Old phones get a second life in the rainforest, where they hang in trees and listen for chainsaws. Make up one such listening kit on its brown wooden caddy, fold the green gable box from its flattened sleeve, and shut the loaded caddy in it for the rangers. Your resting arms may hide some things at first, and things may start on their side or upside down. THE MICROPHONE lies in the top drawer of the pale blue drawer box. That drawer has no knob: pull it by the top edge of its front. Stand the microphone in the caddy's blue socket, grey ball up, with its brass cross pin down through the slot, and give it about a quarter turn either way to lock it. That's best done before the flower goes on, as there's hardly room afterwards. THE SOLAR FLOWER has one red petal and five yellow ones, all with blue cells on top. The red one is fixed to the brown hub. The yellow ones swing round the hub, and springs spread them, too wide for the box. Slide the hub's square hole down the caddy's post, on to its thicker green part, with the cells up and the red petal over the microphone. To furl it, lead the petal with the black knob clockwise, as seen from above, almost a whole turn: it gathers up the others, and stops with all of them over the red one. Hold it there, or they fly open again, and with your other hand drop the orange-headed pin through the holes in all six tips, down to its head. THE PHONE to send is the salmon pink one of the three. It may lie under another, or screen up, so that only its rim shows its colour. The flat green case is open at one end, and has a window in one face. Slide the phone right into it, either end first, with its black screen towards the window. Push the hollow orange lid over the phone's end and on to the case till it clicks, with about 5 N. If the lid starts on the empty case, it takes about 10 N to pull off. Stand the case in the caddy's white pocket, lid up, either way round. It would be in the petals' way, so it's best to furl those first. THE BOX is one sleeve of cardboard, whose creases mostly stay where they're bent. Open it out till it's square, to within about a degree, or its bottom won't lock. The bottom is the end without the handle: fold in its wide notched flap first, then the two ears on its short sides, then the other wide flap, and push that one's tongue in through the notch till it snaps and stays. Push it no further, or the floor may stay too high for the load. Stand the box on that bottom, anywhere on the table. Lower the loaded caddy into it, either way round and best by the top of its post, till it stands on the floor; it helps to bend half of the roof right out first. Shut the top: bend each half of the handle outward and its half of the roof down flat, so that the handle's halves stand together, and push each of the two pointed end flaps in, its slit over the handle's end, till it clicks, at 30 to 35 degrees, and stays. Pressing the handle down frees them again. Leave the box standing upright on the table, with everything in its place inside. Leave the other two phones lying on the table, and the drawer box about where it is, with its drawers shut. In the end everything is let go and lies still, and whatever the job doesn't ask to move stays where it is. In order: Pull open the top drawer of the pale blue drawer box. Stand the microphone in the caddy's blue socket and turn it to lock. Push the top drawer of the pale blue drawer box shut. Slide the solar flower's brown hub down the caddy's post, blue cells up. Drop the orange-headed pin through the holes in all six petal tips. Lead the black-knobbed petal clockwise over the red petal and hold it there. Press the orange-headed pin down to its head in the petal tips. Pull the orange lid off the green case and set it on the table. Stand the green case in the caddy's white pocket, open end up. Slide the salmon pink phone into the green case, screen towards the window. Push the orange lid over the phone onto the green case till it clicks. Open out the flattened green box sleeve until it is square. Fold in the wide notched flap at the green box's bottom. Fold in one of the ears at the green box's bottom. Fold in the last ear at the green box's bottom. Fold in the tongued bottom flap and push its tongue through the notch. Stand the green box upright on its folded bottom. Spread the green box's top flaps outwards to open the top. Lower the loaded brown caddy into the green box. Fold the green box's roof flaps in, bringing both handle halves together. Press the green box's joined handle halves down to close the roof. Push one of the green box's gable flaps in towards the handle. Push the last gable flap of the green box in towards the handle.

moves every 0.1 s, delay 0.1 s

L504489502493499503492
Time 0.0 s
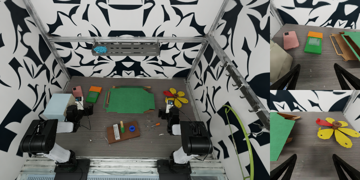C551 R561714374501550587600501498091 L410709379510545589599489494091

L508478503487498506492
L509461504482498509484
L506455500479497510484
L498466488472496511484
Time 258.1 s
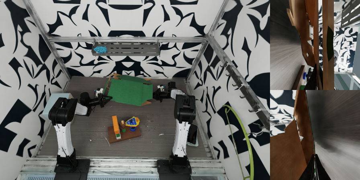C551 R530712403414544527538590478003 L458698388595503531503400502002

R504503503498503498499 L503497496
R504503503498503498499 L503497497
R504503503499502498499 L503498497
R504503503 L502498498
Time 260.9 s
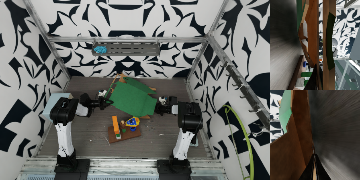C551 R530719378420547537543588481003 L462696376600499506500400496002

R493502479508492498498 L489503529492482499498
R493502480508491498498 L489502531492482499498
R493501480507491498498 L489502531492481499498
R493501480507491499498 L489501532492480499498
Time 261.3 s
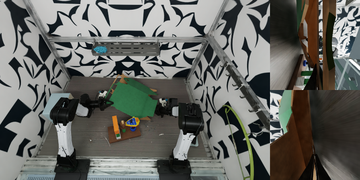C551 R530719375421548537544588481003 L462696375600500505500400496002

R492502480507491499498 L489501532492480499498
R492502481507491499498 L489501533492480499498
R491501483507490499498 L488500535492480499498
R491500485507490499498 L488500535493480499498
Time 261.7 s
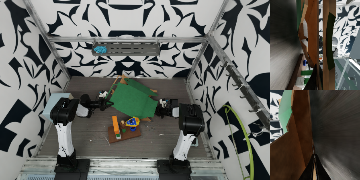C551 R531720373421548538544588481003 L462697374600500504500400496002

R491500485507490499498 L488500535493480499498
R491500486507490499498 L488500535494480499498
R491500486508490499498 L489500534495481499498
R492500487507491500498 L489500533496481500498
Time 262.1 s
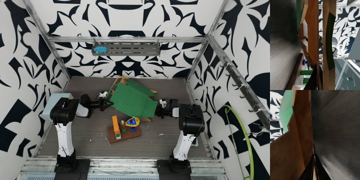C551 R531720373421548537545588481003 L462697374600500504500400500002

R492500489506492500498 L491500532498481500498
R493500492506493500498 L492500531499482500498
R494498496506494499498 L495501528500483500498
R496497499506496500498 L497502524499484500498
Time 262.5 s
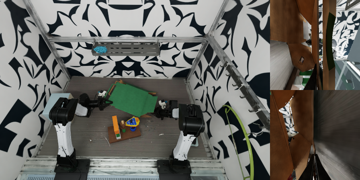C551 R529720370419548535546588485003 L460696376600500507500400501002

R497497501504497500498 L498504520498486500498
R498497501503498501498 L498504518498487500498
R498496502 L499504516498489500498
R499497502 L499504514498490500498
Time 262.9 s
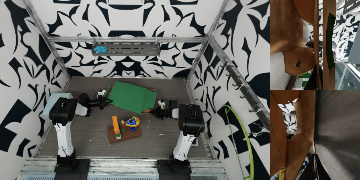C551 R529721369419548534548587490003 L460696379599500512500400501002

R499497502 L499503511499491500498
R499498501 L499503510499493500498
R499499501498501502498 L500503507499494500498
R499499500497501501499 L500503504499496500498
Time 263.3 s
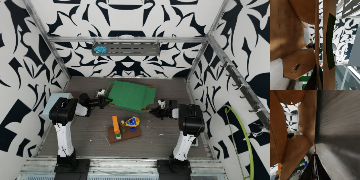C551 R529720370419547535547588493003 L460696381599500517500400501002

R500500500497501501499 L500503502
R500501499496501501499 L501502500
R500501499496501501499
R500501498497501501499 L501501499
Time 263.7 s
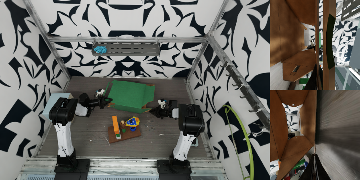C551 R529719370419546535547588493002 L459696382598500521500400501002

R500502497497501500499 L501501498
R500502497 L502501498
R500502497 L501501498
R500502498 L501501498
R500502498 L501501498
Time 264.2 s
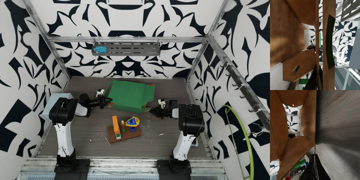C551 R529719371419546535547588492002 L459696383598500521500400501002

R500502498 L501501498
R500502496 L501501498
R499502493 L501501498
R499502491 L501501498
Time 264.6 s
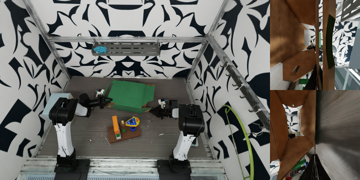C551 R529719371419546535546588491002 L459696383598500521500400501002

R499502490 L501501498
R499502490
R498503489
R498503490
